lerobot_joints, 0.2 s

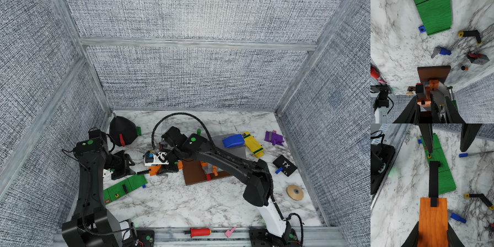R joints 55 128 121 -52 -29 -41, 243 192 166, -15 64 -75, 97 24 1, 30. L joints 19 77 72 -83 29 -85, 232 295 194, 19 -44 -88, 97 24 8, 36. Camera -92 98 900, 63 -3 -78, -1 -100 3
{"right_j1.pos": 55.1, "right_j2.pos": 127.9, "right_j3.pos": 121.1, "right_j4.pos": -52.5, "right_j5.pos": -29.4, "right_j6.pos": -41.1, "right_grip.pos": 32, "left_j1.pos": 18.9, "left_j2.pos": 77.0, "left_j3.pos": 71.8, "left_j4.pos": -82.5, "left_j5.pos": 28.7, "left_j6.pos": -85.0, "left_grip.pos": 38}

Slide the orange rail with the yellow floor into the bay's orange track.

{"right_j1.pos": 55.2, "right_j2.pos": 128.6, "right_j3.pos": 121.3, "right_j4.pos": -52.6, "right_j5.pos": -29.4, "right_j6.pos": -41.3, "right_grip.pos": 0, "left_j1.pos": 18.8, "left_j2.pos": 77.3, "left_j3.pos": 70.6, "left_j4.pos": -85.2, "left_j5.pos": 29.8, "left_j6.pos": -85.7, "left_grip.pos": 37}
